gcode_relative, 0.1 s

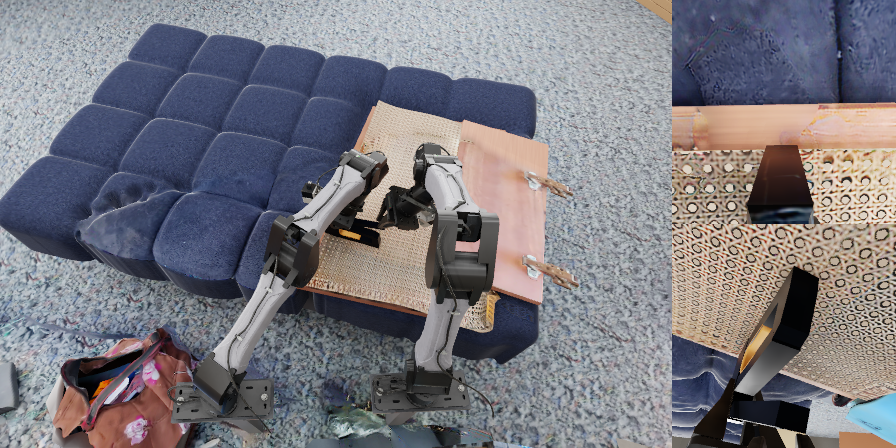R 379 -160 116, 9 50 -86, -99 -4 -13, 15. L 425 -46 52, 11 27 -96, 92 -38 0, 22. Camera -156 -9 963, 53 -4 -85, -4 -100 1

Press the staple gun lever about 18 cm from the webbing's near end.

T1 G91 G1 X0.4 Y-0.9 Z-10.1 A1.0 B1.6 C0.0 S15.2
T2 G91 G1 X-0.4 Y0.0 Z-1.3 A0.3 B0.1 C0.0 S0.0
